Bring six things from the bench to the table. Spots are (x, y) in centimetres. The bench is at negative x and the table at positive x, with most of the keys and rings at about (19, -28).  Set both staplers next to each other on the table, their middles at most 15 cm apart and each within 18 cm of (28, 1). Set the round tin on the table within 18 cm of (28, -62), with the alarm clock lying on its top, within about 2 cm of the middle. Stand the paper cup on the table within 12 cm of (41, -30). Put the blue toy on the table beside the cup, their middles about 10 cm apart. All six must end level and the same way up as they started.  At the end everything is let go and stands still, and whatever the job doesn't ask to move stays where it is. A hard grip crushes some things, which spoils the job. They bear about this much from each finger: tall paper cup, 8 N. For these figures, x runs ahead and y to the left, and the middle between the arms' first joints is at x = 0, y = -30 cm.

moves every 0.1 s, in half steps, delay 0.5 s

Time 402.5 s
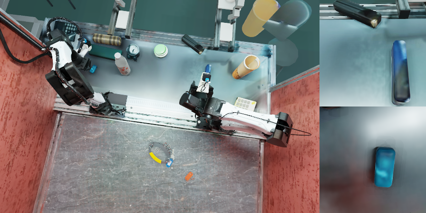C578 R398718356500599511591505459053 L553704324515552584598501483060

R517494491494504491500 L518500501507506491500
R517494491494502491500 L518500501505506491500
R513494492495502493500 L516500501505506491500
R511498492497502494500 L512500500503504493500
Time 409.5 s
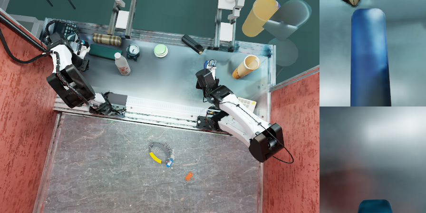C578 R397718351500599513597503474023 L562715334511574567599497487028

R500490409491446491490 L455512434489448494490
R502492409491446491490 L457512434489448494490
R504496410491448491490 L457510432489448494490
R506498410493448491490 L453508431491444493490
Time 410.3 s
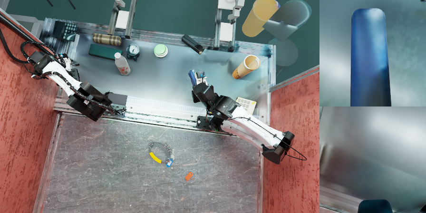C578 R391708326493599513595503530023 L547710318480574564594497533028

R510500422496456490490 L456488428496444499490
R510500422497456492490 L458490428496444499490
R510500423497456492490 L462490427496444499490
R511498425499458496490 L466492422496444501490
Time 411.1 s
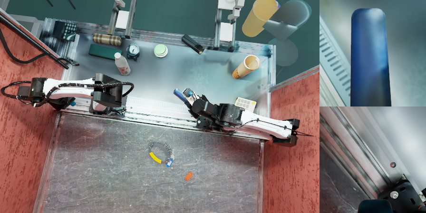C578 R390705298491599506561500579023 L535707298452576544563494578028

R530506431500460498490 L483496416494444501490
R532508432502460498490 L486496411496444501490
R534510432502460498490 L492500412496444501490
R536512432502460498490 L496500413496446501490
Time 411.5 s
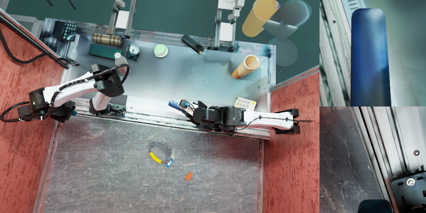C578 R393704285490599503536501593023 L531706287442576529539494592028

R536514432500460498490 L501502415494448501490
R537514427500460500490 L503504415496446499490
R539514427500460500490 L506508412496446499490
R543514424498458500490 L508510412496446499490
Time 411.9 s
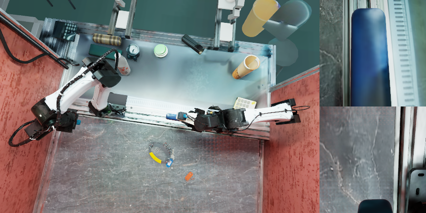C578 R399704273490599501508500600023 L530706275437577512512494599028

R545514426498458500490 L510512409494448499490
R547514426496458501490 L512514409494448499490
R549514425498458500490 L514518409494450499490
R551514425498458500490 L518520408496450499490
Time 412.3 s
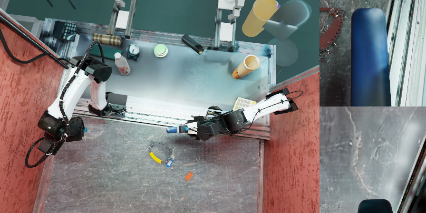C578 R407706263491600499481499598023 L531706263436577496486494599028

R555516427498458498490 L520522408496450499490
R556516428496456499490 L520520408496450499490
R558518430498454498490 L522520407496452499490
R561516428498454498490 L526520407494454499490
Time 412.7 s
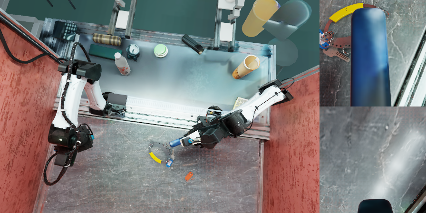C578 R416708253491600497457499590023 L533706251439576479461494592028

R563518427498454498490 L530520406494454499490
R564520429498454498490 L532518408494456499490
R564520433498454498490 L534518408493456497490
R564522433498452498490 L536518407491456497490
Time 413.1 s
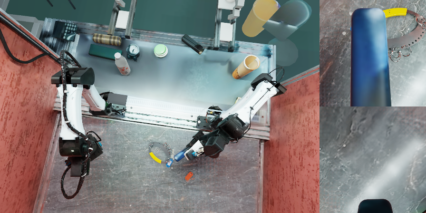C578 R425710243492600495437499578023 L536708239446577466441494580028

R564522433500452498490 L536516407491458497490
R566524433500454498490 L538512405490458500490
R567526435500454498490 L540510407490460500490
R567528439500454498490 L542506406488460500490
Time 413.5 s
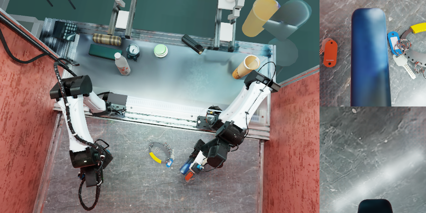C578 R436712233493600493420499560023 L541711227455578457425494566028

R568532441500456498490 L540504407486462500490
R568534441500456498490 L539500403484464499490
R568538441500458498490 L539500403484466499490
R568540441500458500490 L540500405484466499490
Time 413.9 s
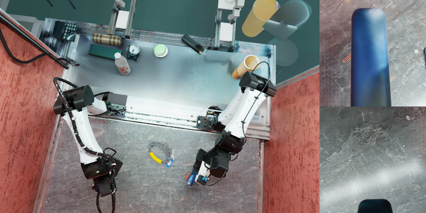C578 R446714223496600491409499540023 L546715216465580451414493551028

R564544445502460500490 L541504411484468499490
R563548450502462500490 L539506415484470499490
R556552455502466498490 L539512423486472498490
R550556460502468498490 L537514427486474498490
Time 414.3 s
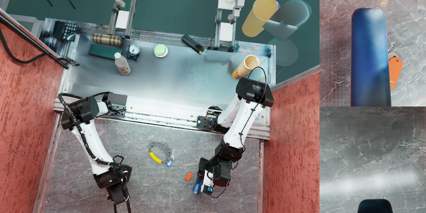C578 R457717215498600490402500520023 L552720206473581448407493537028

R534544472502478498490 L527504443485480496490
R529546477502482498490 L524506450485482496490
R525544480500484498490 L521508454485482496490
R522542482500486498490 L522510460487484496490
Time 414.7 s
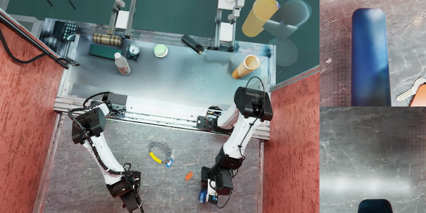C578 R467723207499600490400499502023 L556724196480581445404493526028

R516546487502490498490 L521516468489486496490
R509544491502494498490 L519516477489488496490
R505546493 L517520481491488495490
R503542495 L519520489493488495490
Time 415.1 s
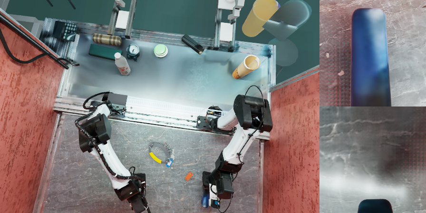C578 R471727204500600491400499493023 L558727191482580442402494521028

R500544502 L517524495495490495490
R499548506506496501490 L518526497495490495490
R497550509506496501490 L518528497497490496490
R497552509507496503490 L518526497497490496490
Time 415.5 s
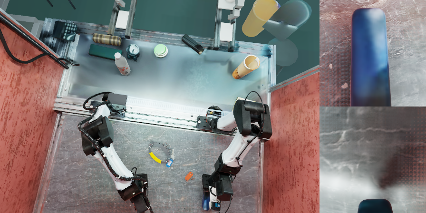C578 R473731202501599490400500491023 L559729188483578440402494520028

R497550509506496501490 L518524497497490496490
R497544509506496501490 L516520498495490495490
R497540509506496501490 L516516498497490494490
R497536509506496501490 L516514499497490494490
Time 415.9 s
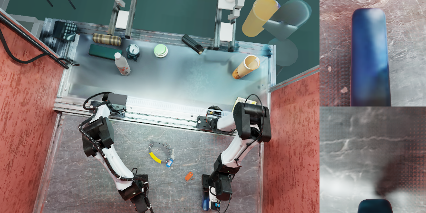C578 R474732201502599489400501491023 L559731188483578440402494519028

R497536509506496501490 L516512499497492494490
R496536511507496503490 L516512499497492494490
R496536511507496503490 L516512499497492494490
R496530511507498503490 L514510500499492496490
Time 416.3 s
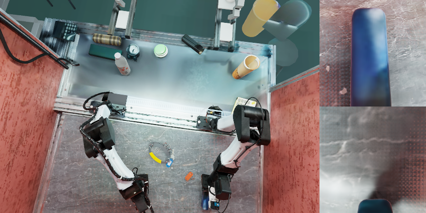C578 R474734201502599489400501490023 L559733188484578439402494519028

R499516506 L512508500500494498490
R500508502 L509508503
R500508502 L505508505
R500508502 L505508505
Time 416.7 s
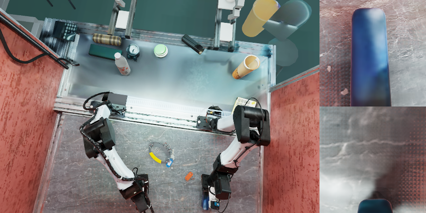C578 R473737202501599490401500490023 L559733187485577438402495518028

R500508502 L503508508
R500508502 L503508508
R500508502 L503508508
R500508502 L503508508
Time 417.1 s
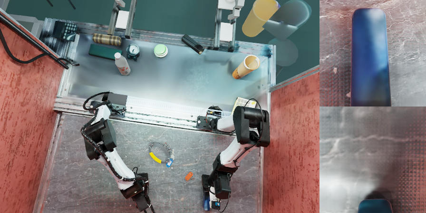C578 R473738202501600491401500489023 L560733187487576436401496516028

R500508502 L501508508
R500508502 L501508508
R500508502 L501508508
R500508502502500500524 L501508508504500499523
R500508502502500500524 L499508508504500499523
R498508502502500500516 L499502504502500500516
R499508504 L494486491
R499508504 L494480485492502501500
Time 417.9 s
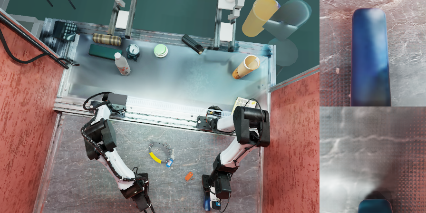C578 R473738202501600491401500489023 L561733186487576436401496515028

R499508504 L494482485492502501500
R499490506 L495472493492502501500
R497472509 L498462500492500501500
R499452518504498499500 L501448516494500501500
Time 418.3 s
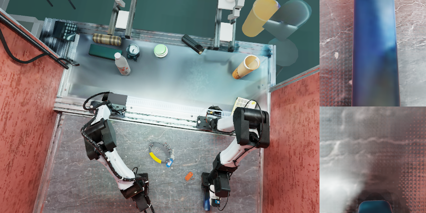C578 R473738202501599490401500489046 L562736189488579440401496514050

R502432524502494500500 L505442532
R505412534500490502500 L513446543
R509394541498486500500 L518454550506496501500
R512384549496482499540 L523466555512492502500
R511384555496480499540 L531470558514490502500
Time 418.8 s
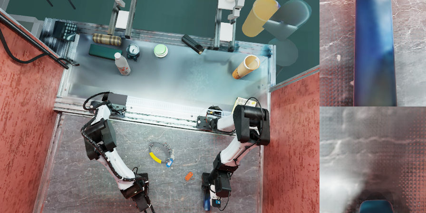C578 R474738203501600492401501489046 L562732189488577437401496514050

R507400570500476502528 L538472559517486503540
R505418582505474505508 L540470559517482507540
R500434593507472509505 L538472561520480509523
R499442595507472509500 L538476563522478511500
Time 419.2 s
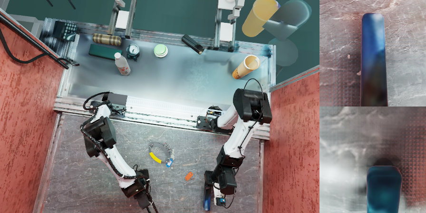C578 R475732209500600496402499483065 L563721195488575435401496513050

R499444593506470509500 L539482569524476510500
R498446591506470509500 L539484571524474512500
R498450589506470509500 L540486575524474512500
R494456590506468511500 L538486575525472514500
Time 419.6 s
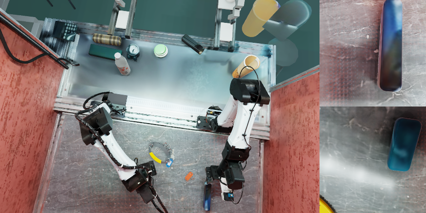C578 R478723220499600499405499469092 L571716202494578438400495503090

R492458590504468512500 L536486575525470514500
R492460590504466512500 L534486576525470514500
R492460588502466510500 L533486578525468514500
R489462587502466510500 L533488578525466514500
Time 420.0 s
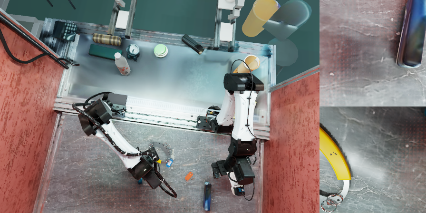C578 R480721235494600505411497454093 L579713212500583444401491487091

R487464585502466510500 L531488578527466514500
R487466585502466510500 L529488579525464514500
R489468583502464510500 L527488579525464514500
R489468583502464510500 L522488577525464514500
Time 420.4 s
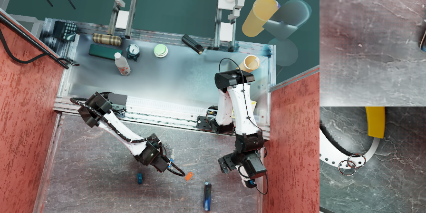C578 R483720250488599509422496438093 L587710222506588453406489468091

R489468583501464508500 L520486578525466514500
R487468583501464508500 L520486576524466512500
R487468583503464506500 L520488578525464514500
R487470583503466506500 L520488576525464514500
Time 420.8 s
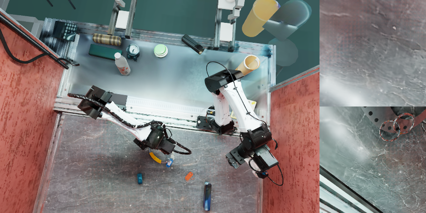C578 R484720265482598509436495423093 L595707232512592464417489446091

R489470583505466503500 L520486578524464512500
R489470583505466503500 L518486576522464511500
R491470582505466503500 L514486579520462509500
R493470582504466501500 L514486579520462509500
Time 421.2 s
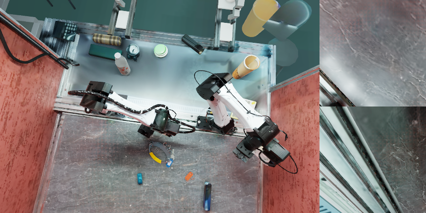C578 R486720279476597506455495411093 L601704243515596475432491427091

R497470582504468501500 L512484579517460507500
R502470579504468501500 L510482577515460506500
R508470578504468499500 L508482578514460502500
R508472578504468499500 L506480576512460502500
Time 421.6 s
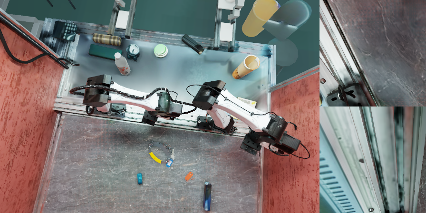C578 R487720293473596503475496403093 L607702254516598487453496412091

R508472578506468499500 L504480576512460500500
R508472578506468497500 L504480576510458500500
R510472579506468497500 L502480577510460498500
R510472579505468495500 L504478576508460499500
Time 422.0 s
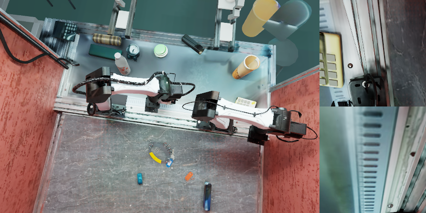C578 R488720307473596500496499400093 L611699266519598498479502402091

R512470579505468493500 L504476576508460497500
R512470577505468493500 L508474578507462495500
R514470577505468491500 L508474580507462493500
R516470578505468491500 L508474580507462493500
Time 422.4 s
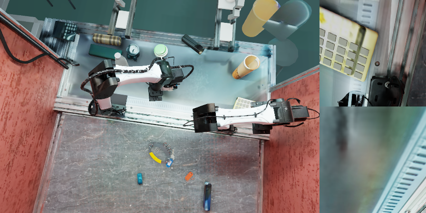C578 R490720321475597498515502401093 L613696279521597508506507400091

R514472577505470491500 L509474582507464491500
R516472576506470489500 L509472582507464491500
R516470574506470487500 L509472582506464489500
R518470576506470485500 L509472582506466487500
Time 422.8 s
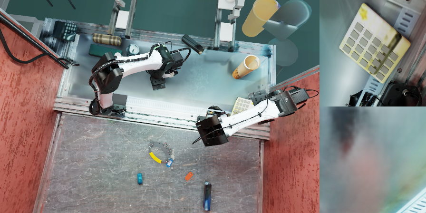C578 R493719336479598497533504406093 L613693292520596517532510406091

R520470578507470483500 L509472582504466485500
R522470577507470483500 L509472582504468485500
R524470577507472481500 L510472579503470483500
R527470581509472478500 L510474577503470481500
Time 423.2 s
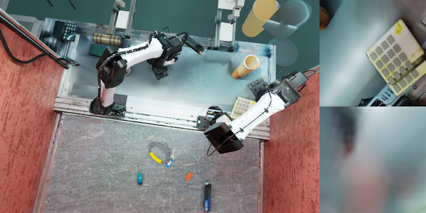C578 R495720350483599497548506413093 L613689305519595524554511416091

R524470575509474478500 L509474571503472481500
R523470567509478478500 L510476563501476484500
R522470549507484481500 L510480549502482486500
R523468541505488483500 L510484541502486486500
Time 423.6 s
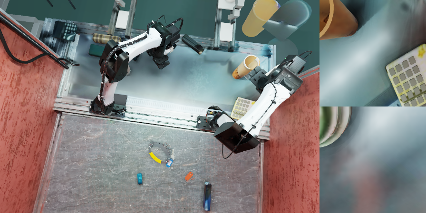C578 R497719364489599500562507422093 L613686318517594529569510428091

R524468535506490485500 L509486533500488488500
R521468533506490485500 L509486531500490488500
R514468526504492487500 L509486529500490490500
R513468518504494487500 L507488521501492492500
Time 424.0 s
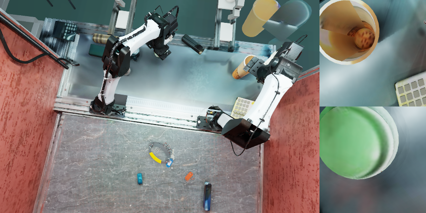C578 R499720376495600503572505430093 L613683329518592534579507439091

R515466518504494487500 L509490519501494492500
R515466516504496487500 L507490519501494492500
R515468520506496487500 L507490521503494491500
R514468522506494487500 L507488521503494491500
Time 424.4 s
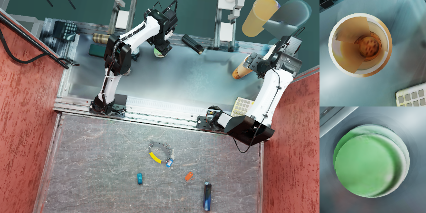C578 R500720381498600504575504434093 L613682333519592535583504444091

R515468520506496487500 L507488519503496491500
R516468514504498487500 L506490515501496492500
R515466508504498489500 L508492511501498494500
R513466506502500489500 L509492507
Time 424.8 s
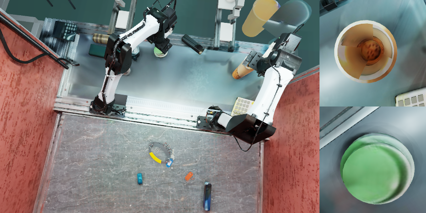C578 R501720383500600505577504436093 L612682335519591535584503447091

R513466506504500489500 L509492507
R513466504502500489500 L509492507
R509470503503500491500 L507494505
R506474501503500493500 L505498503
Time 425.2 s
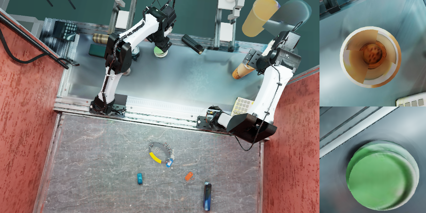C578 R501720385501600506578503437093 L612681337520591536585502448091

R500482498
R497484496
R497484496
R497484496
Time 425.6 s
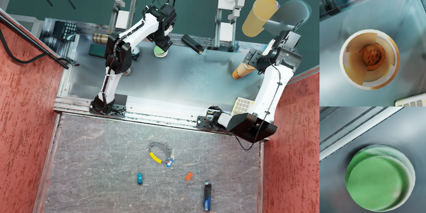C578 R502718386504600507578501437093 L613681337521591537586501448091

R498486498
R498490498
hold
R498504498
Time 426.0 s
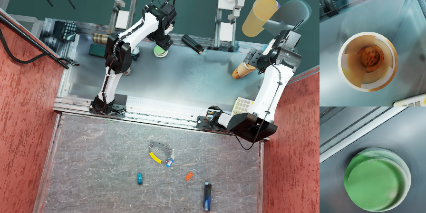C578 R503718386505600507578501437093 L614681338522590537586500448091

R498506498
R498508498
R498506498
R500506500
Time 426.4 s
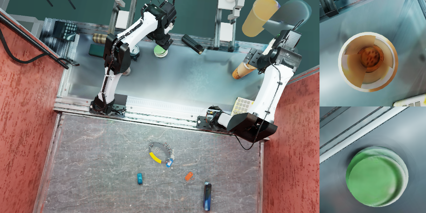C578 R503715386506599508578501437093 L614681338522590537586500448091

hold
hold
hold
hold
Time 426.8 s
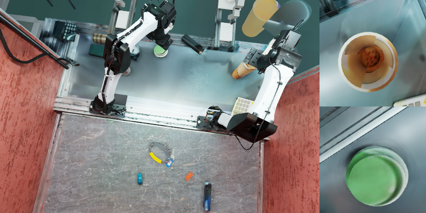C578 R502716385506600508578501437093 L614681338522590537586500448091

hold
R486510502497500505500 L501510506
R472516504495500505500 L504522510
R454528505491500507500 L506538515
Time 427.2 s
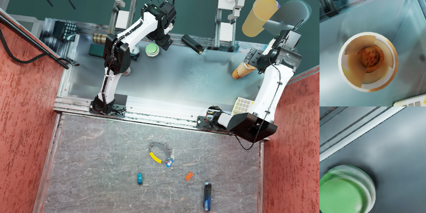C578 R502716385506600508578501437093 L614681338522590537586500448091

R440538505487500510500 L507556517
R442546505487502510500 L509568521
R452548505491504507500 L512568524
R472560500493506505500 L514568526
R490570502496508503500 L516566526
